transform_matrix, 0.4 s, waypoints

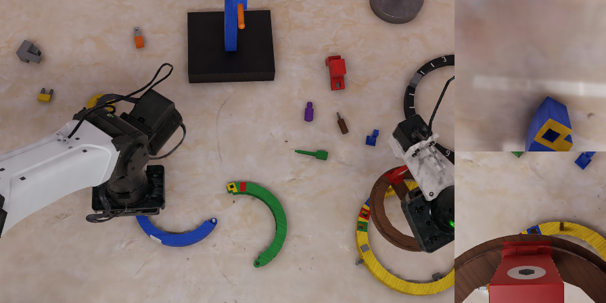R 206 -246 159, 36 19 -91, 47 -88 0, 12. L 244 140 20, -3 2 -100, 6 -100 -3, 30. Camera -6 -1 845, 39 0 -92, 0 -100 0
right matrix: 0.805 0.472 0.360 0.206 0.431 -0.882 0.192 -0.246 0.408 0.001 -0.913 0.159; gripper: 0.012
left matrix: 0.998 0.063 -0.031 0.244 0.064 -0.998 0.024 0.140 -0.029 -0.025 -0.999 0.020; gripper: 0.030

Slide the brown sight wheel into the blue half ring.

right matrix: 0.809 0.458 0.367 0.231 0.418 -0.889 0.189 -0.183 0.413 0.000 -0.911 0.136; gripper: 0.000
left matrix: 1.000 0.022 0.013 0.245 0.023 -0.998 -0.065 0.136 0.011 0.065 -0.998 0.072
